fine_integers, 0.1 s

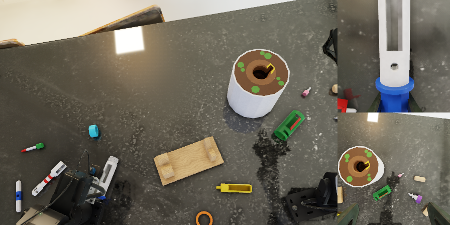R 274 -395 324, 48 -1 -88, 0 -100 1, 92. L 138 258 29, 21 -11 -97, -52 -86 -2, 30. Camera 5 8 844, 39 -2 -92, -24 -97 -8
27420,-39517,32401,30327,52,7789,9220,13759,25771,2943,29608,-8272,3646,2977

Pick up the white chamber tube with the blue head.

27422,-39517,32406,30327,51,7792,9220,16016,25563,6751,29629,-12205,5097,0
